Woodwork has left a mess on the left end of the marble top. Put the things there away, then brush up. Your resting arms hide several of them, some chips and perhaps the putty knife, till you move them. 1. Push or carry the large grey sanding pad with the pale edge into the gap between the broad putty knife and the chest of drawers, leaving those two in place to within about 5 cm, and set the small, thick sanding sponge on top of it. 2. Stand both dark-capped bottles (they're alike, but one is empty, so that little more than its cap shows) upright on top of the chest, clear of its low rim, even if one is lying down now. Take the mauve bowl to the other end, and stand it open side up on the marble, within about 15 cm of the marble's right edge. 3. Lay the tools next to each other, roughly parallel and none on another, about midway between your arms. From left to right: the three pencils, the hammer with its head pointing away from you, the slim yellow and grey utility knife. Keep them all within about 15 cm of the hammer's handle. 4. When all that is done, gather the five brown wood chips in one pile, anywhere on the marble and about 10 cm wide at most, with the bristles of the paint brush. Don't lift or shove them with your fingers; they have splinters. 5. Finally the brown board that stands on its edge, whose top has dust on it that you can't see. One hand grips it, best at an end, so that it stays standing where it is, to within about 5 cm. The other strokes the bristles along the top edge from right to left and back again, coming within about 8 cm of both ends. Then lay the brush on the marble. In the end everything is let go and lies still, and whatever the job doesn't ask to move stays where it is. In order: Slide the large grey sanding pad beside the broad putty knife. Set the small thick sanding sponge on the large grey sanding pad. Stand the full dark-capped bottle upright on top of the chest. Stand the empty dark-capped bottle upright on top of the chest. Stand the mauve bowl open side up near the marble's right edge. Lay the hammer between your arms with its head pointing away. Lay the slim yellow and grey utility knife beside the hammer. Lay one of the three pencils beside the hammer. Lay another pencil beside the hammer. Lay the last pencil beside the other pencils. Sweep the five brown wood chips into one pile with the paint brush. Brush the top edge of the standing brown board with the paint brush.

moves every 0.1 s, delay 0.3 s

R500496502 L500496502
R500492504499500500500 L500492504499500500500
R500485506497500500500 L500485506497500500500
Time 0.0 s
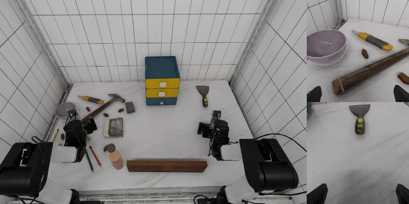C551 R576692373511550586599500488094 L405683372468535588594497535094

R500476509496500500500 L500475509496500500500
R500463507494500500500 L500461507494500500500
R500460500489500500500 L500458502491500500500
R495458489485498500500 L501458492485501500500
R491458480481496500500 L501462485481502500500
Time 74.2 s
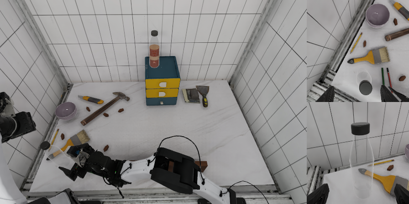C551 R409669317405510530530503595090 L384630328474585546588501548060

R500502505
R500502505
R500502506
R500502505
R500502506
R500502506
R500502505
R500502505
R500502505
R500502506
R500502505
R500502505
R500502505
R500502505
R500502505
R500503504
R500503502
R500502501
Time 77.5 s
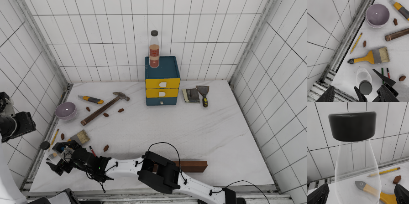C551 R390674325406509532532502595090 L384630328474585546588501548060

R499505499501498498460
R499503499501498499460
R499502499501498499460
R499502499501498499460
R500502499501498499460
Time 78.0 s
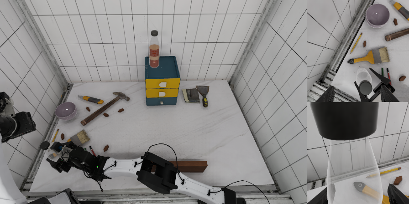C551 R389676325406511532532501595054 L384630328474585546588501548060

R500503499501498499460
R500503499501498499460
R500489498501498501490
R500476497501498502490
R500465497
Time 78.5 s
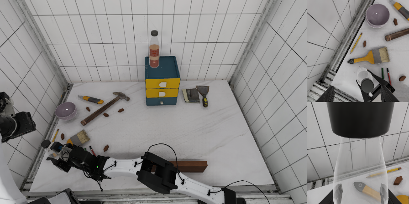C551 R389676325406511532532501595052 L384630328474585546588501548060

R500454497
R500450496500498502490
R500446495500499502490
R501443496500499504490
R501440497501499506490
R502443498501499507490
R502447498501499508490
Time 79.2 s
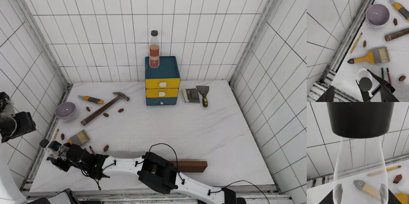C551 R388674325407517532532501595052 L384630328474585546588501548060

R502451498501499508490
R502452498502499508490
R502452499502499508490
R502451499502499508490
R502451498502499508490
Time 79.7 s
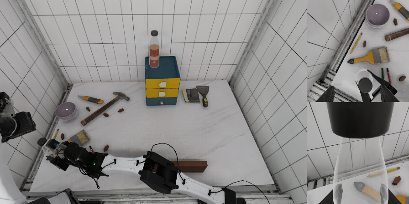C551 R388673325407518532532501595052 L384630328474585546588501548060

R502451498502499509490
R502450498502499509490
R502450498502499509490
R502450498502499509490
R502450498502499509490
R502450498502499509490
R502453499502499508490
R501464499501499507490
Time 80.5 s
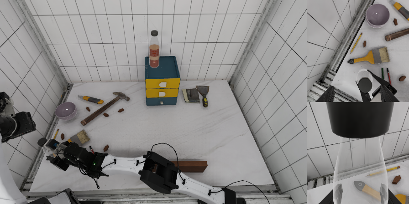C551 R388671325407518532532501595052 L384630328474585546588501548060

R500481499501499504490
R499496499
R499503499
R499503499
R499503499
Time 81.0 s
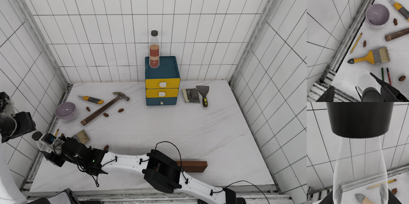C551 R389660325406511532532501595052 L384630328474585546588501548060

R499503499
R499503499
R499503500
R499503499
R499503499
R503500504
R508497510
R516489516501501500490
R525479522501502499490
R538463530501504500490
R548451535501506500490
R555448537501507501490
R558452539501507500490
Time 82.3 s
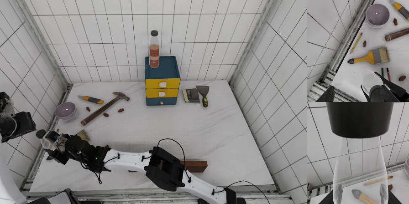C551 R395657330407514533533501594052 L384630328474585546588501548060

R558465541500507498490
R557478545499507496490
R554489550498508495490
R552495554498509494490
R550493555498509494490
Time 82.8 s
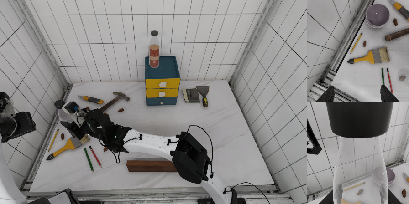C551 R418631348410507544544502590052 L384630328474585546588501548060

R550489555498509495490
R553488552498509495490
R555483550499509496490
R558478546499509496490
R560475544500509497490
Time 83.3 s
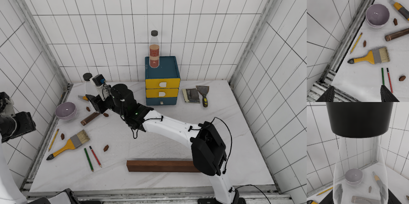C551 R439623374419509557558502582052 L384630328474585546588501548060

R562475540500509497490
R563477538499509497490
R565480534498509496490
R567481531498509496490
R569483528498509496490
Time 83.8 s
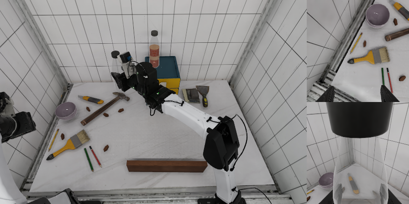C551 R468611396430508571572502570052 L384630328474585546588501548060

R570484526498509496490
R567496532497509496490
R564508538496510496490
R556521547496509497490
R549532555496508497490
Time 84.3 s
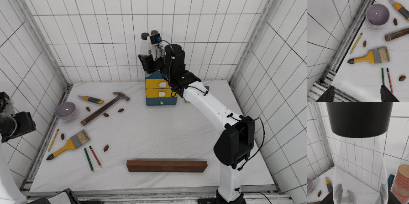C551 R495602410442508581581501558052 L384630328474585546588501548060

R537546556495506497490
R529558553494505496490
R516559536495502496490
R508550520498500497490
R500536508
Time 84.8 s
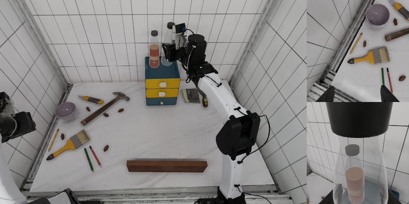C551 R518606428454509588589502546052 L384630328474585546588501548060

R497529503501499499490
R495520501
R495516500
R498516500
R498520499
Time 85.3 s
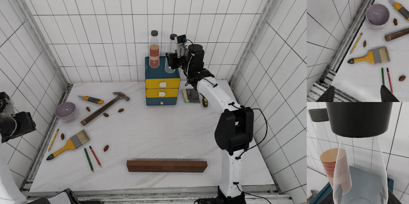C551 R521620432455512589589502545052 L384630328474585546588501548060

R498520500
R498520500496500499490
R498520500495500498490
R498520500495500498490
R498520500495500498490
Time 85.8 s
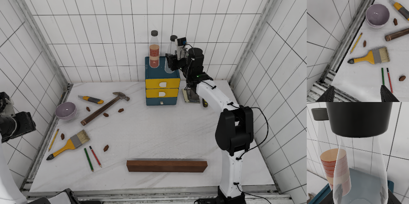C551 R521620432455507589589501545052 L384630328474585546588501548060

R498520500495500498490
R498520500495500498490
R498520500495500498490
R498520500495500498490
R498519500495500498490
R498519501495500498490
R498519501495500498490
R497519501495500498490
R497519501495499498490
R497519501495499498490
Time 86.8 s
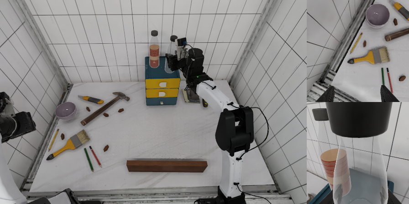C551 R521620432455506589589500545052 L384630328474585546588501548060

R497519501495499498490
R498519501495500498490
R498519501495500498490
R498519501495500498490
R497519501494500498490
R497519501494500498490
R497519501494499498490
R497519501494499498490
R497519501494499498490
R498519501494500498490
R498516501494500498490 L497501508500498499500
R498512501495500498490 L494501515501495498500
R498509501495500498532 L490508528500486495500
R498506501495500498532 L488515537500479492500
R503498493495500498529 L488528551499467490500
R508481485500500499500 L487537559499458489500
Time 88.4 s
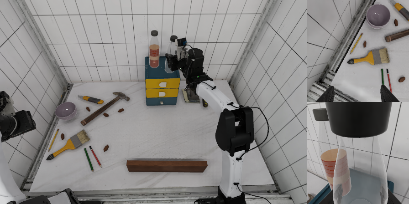C551 R521620432455507589589501545055 L383631331474586544586500551060

R514473473 L492546565501451492500
R519468464505500501500 L494549565503447495500
R518473463504500501500 L501551559506446499500
R516479469503499500500 L505550556509447503500
R513485480 L507547544510452506500
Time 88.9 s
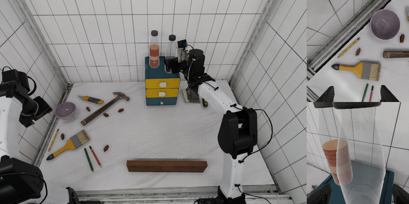C551 R523620423455514588589502545084 L383651358470592524554495584060

R510490486 L506544536510457507500
R506494493 L498537522509466507500
R504497497 L490531513507474507500
R504496499 L486522504505483506500
R504496499 L487520498501490504500
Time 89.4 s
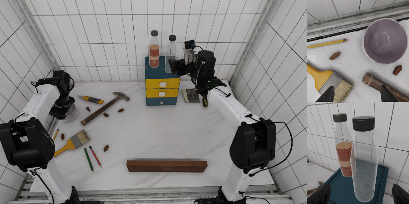C551 R527616415455513588589502545084 L389670374459590514513491599060

R504495499 L490517495498494503500
R504494500 L492514494497496503500
R504493500 L493512492495496503500
R504493500 L494512490494497502500
R504493500 L494512490494497502500
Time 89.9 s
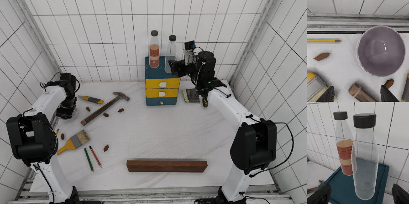C551 R527616415455513588589502545084 L387673378454588516502483598060

R504493500 L495511490494498502500
R504493500 L495511490494498502500
R502493499 L495511490494498502500
R501493499 L495511490494498502500
R500494499 L495511490494498502500
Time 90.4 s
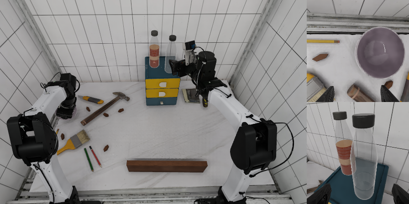C551 R528616415455513588589501545084 L386674378454587516501483598060

R500494499 L495510490495498502500
R500494499 L496508491496498501500
R500494499 L498504494497499501500
R500494499 L499501496
R500494499 L500501497
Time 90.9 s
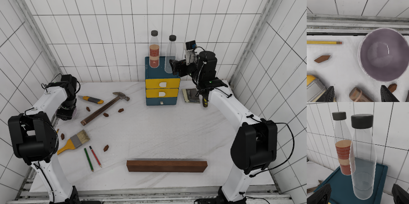C551 R528616415455513588589501546084 L385676377453587513500486599060

R500495499 L500501497
R500496500 L500501497
R500497500 L500501497
R500498500 L500501497
R500498501 L501501497
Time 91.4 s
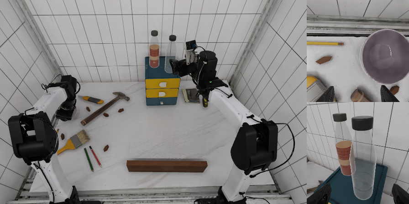C551 R528615415455513588589501546084 L385676377452587512500486599060

R500498500 L500501497
R500498500 L501501498
R500498501
R500498501
R500498501
R500498501 L497507502
R500498501 L493512504499500499500
R500498501 L485524511500500498500
R500498501 L478533518
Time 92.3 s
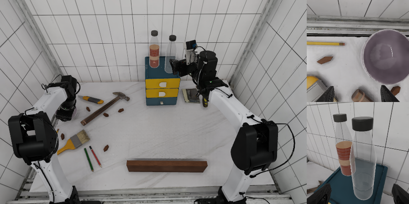C551 R528615415455513588589501546084 L385676376452587511499487599060

R500498501 L478535519502502498500
R500498501 L482534518502504498500
R500498501 L489524516503504498500
R500498501 L492516515504504498500
R500498501 L496509512504504498500
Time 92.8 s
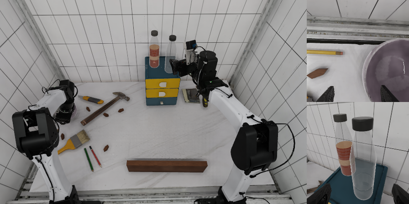C551 R528615415455513588589501546084 L377689378452588506496491599060

R500498501 L499504509503504498500
R500498501 L501502507502503498460
R500498500 L503501506502503498460
L503501506502503498460
L503501505501503498479
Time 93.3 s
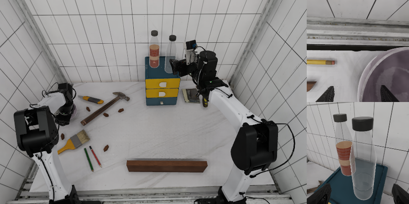C551 R528615415455513588589501546084 L374693380452588508497489599031

L503502504501503498492
L503502503501503498492
L503502504501503498492
L503502504501503498492
L503502503501503498492
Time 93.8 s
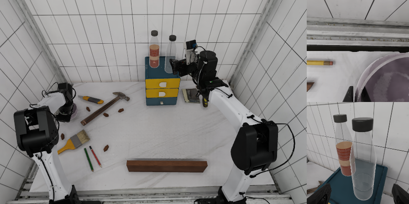C551 R528615415455512588589501546084 L374693380452588508497489599009

L503502503501503498492
L503502503501503498492
L502501503501503499492
L500500503501502500492
L500500503
L500500503
L502484504502503499492
L503468504503503498492
L515449508502509498492
L525431513502515497492
L554434521502532495492
L583446523500548492492
R494498494500498497500 L605461521500561491492
R488497488499495493500 L612468522501567491492
R480509475495489483500 L609470515503569491492
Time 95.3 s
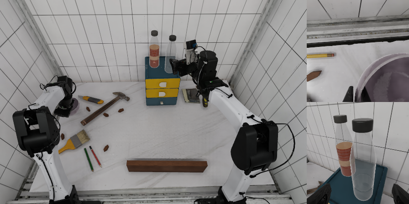C551 R528615415455512588589501546084 L385682383459590513518495598009

R476523464491485474500 L606469511506569491492
R468541443487476464491 L606466503509570491492
R464555429483469456491 L608462497512571491492
R466565418482461453493 L608460489514571491492
R470569412481457453500 L608460484516571490492
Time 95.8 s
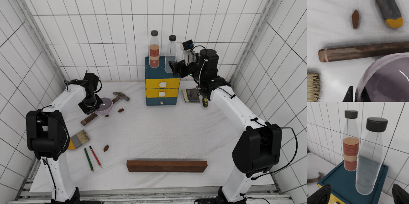C551 R522617405448527581579481558079 L430680384490596526588496547009

R473576410479451457500 L600461479517568489492
R474580410477447460500 L594462475517566488492
R475574411477444465500 L578464477517557488492
R476574412476441469500 L566465479516549488492
R482567415476444475500 L550465486515536488492
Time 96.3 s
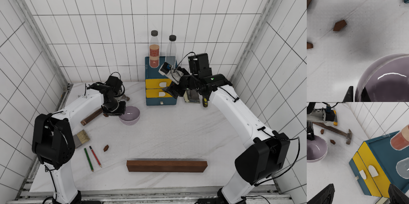C551 R510632378439565545523461589075 L465677374519595525594489468009

R487555417476448481500 L540464491514528487492
R489550432480462487500 L529464497513518487492
R488550446483474492500 L522464500511512488492
R486552459486485494500 L519464502510508488492
R486554469487492495500 L518465503510507489492
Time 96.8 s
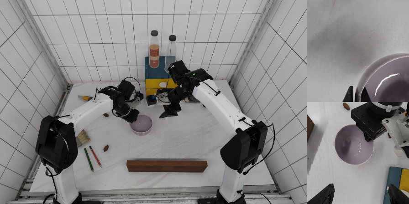C551 R502649358446584501463475589075 L476677368530593520578489438009

R486543478490496497500 L518465503509507488492
R488534484492498498500 L518465503509506488492
R493524486492500498500 L518465503509506488492
R497520486491500497500 L518465503509505488492
R500517484490501497500 L518465503509505488492
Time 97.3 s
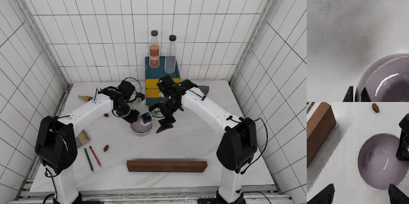C551 R497662350449586491451480585075 L477677368530593520576489436009

R501517483489500496500 L518465503509505489492
R502518481489500496500 L518465503509505489492
R503517481488500495500 L518465503509505488492
R503517481488500495500 L518465503509505488492
R503517480488500495500 L517465503509505489492
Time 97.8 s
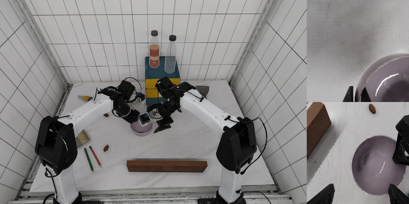C551 R496663351448585493452477584075 L477677368530593520576489436009

R503517480488500495500 L517465503509505489492
R503517480488500495500 L517465503509505488492
R503517480488500495500 L517465503509505489492
R503517480488500495500 L517465503509505489492
R503517482489500496500 L518465503509505488492
R503514486491500497500 L517465503509505488492
R502509492494500498500 L517465503509505489492
R501505495496500499500 L517465503509505489492
R501504496496500499500 L517465503509505489492
